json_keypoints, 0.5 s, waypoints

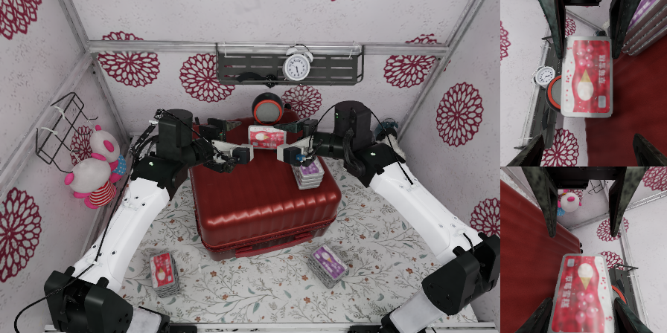R 385 -6 374, 43 86 -28, 48 4 87, 60. L 384 98 371, 62 -72 -31, -49 -5 -87, 84. Camera -121 77 879, 64 -2 -77, -1 -100 1
{"right": {"points": [333.3, -108.7, 407.2, 365.6, -7.5, 338.8, 404.1, -4.0, 408.3]}, "left": {"points": [309.2, 184.1, 407.7, 358.3, 94.9, 325.4, 409.7, 100.7, 416.1]}}

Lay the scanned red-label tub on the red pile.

{"right": {"points": [336.3, -110.2, 417.3, 369.0, -7.2, 354.8, 400.0, -2.8, 415.6]}, "left": {"points": [309.0, 185.0, 415.4, 356.9, 91.3, 337.0, 404.9, 97.0, 431.7]}}
